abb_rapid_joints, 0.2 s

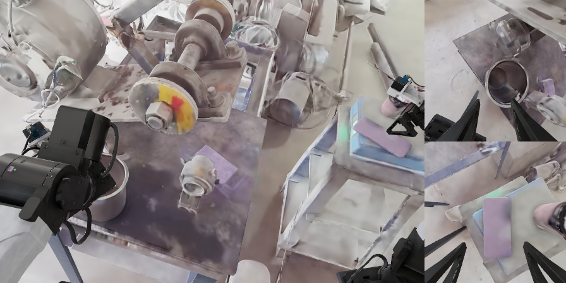R joints -37 122 98 -54 -23 -72, 403 -534 83, 39 19 -90, 58 -81 8, 94. L joints -19 45 47 -62 -19 -48, 203 299 183, 56 15 -82, 50 -85 18, 54. Camera -122 153 666, 64 -16 -75, -16 -98 8
T_ROB_R: MoveAbsJ [-37.5,121.9,98.2,-54.4,-22.5,-72.0], vmax, fine, tool0;
T_ROB_R: g_MoveTo 93.8;
T_ROB_L: MoveAbsJ [-18.9,44.9,47.3,-61.9,-18.6,-47.6], vmax, fine, tool0;
T_ROB_L: g_MoveTo 53.6;

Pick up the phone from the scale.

T_ROB_R: MoveAbsJ [-36.6,123.3,97.9,-52.1,-19.6,-70.9], vmax, fine, tool0;
T_ROB_R: g_MoveTo 94.2;
T_ROB_L: g_MoveTo 54.0;
